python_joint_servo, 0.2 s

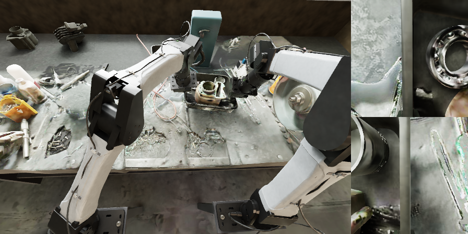R joints -8 113 83 -43 -9 -2, 432 -277 61, 30 11 -95, -7 -99 -13, 7. L joints -33 146 135 -61 1 -34, 468 -76 54, 25 -19 -95, -3 -98 19, 8. Camera 51 4 538, 50 -5 -86, -5 -100 3
right.servo_j([-0.142, 1.976, 1.443, -0.754, -0.151, -0.033])
right.gripper.move(0.007)
left.servo_j([-0.585, 2.541, 2.352, -1.063, 0.019, -0.586])
left.gripper.move(0.008)

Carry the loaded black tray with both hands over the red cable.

right.servo_j([-0.149, 1.927, 1.444, -0.749, -0.160, -0.026])
right.gripper.move(0.000)
left.servo_j([-0.581, 2.502, 2.359, -1.055, 0.014, -0.573])
left.gripper.move(0.000)
